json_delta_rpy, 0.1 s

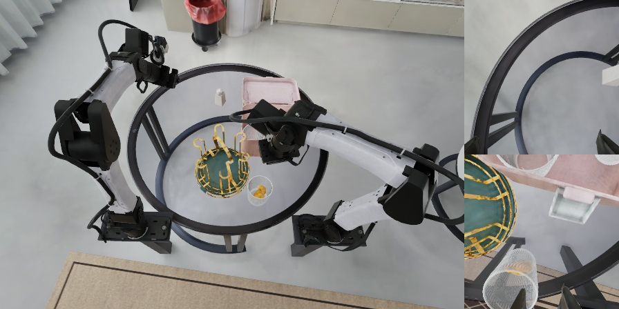R 178 -110 172, 21 3 -98, 23 -97 2, 27. L 488 256 185, 61 -19 -77, -29 -96 0, 91. Camera -182 8 833, 49 0 -87, 2 -100 1

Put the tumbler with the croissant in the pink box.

{"right": {"position": {"x": -11.5, "y": -2.6, "z": -9.9}, "rotation": {"roll": -0.3, "pitch": 0.6, "yaw": 1.3}}, "left": {"grip": 1.00}}
